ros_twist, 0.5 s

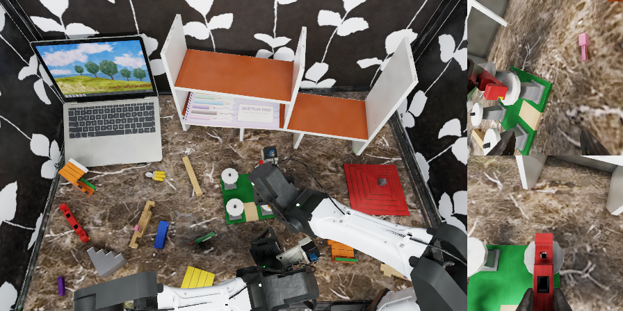R 345 -65 103, 70 8 -71, 12 -99 1, 18. L 186 -73 82, 76 -25 -60, -64 -41 -65, 60. Camera 22 40 818, 49 -2 -87, -3 -100 1

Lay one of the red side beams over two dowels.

right_twist: {linear: {x: -0.001, y: 0.000, z: -0.006}, angular: {x: 0.00, y: 0.00, z: 0.00}}
right_gripper: {position: 0.004}
left_twist: {linear: {x: 0.000, y: 0.000, z: 0.000}, angular: {x: 0.00, y: 0.00, z: 0.00}}
left_gripper: {position: 0.061}
